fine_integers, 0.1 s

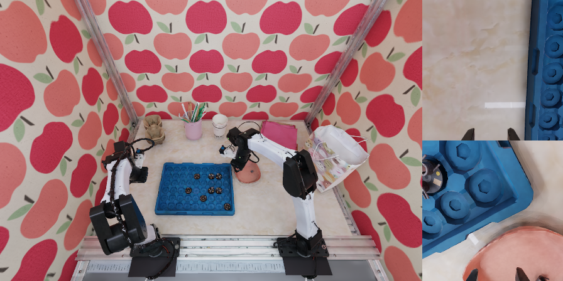R 345 -61 67, -3 6 -100, 84 -54 -6, 28. L 258 395 113, 24 0 -97, -2 -100 0, 26. Camera -128 80 875, 63 0 -78, 0 -100 0
34456,-6079,6665,-27011,-14670,-123,2799,25839,39502,11346,31171,-272,3730,2602

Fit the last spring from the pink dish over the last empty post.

35084,-11092,6592,-28926,-12514,2152,2786,25848,39510,11347,31171,-271,3730,2616
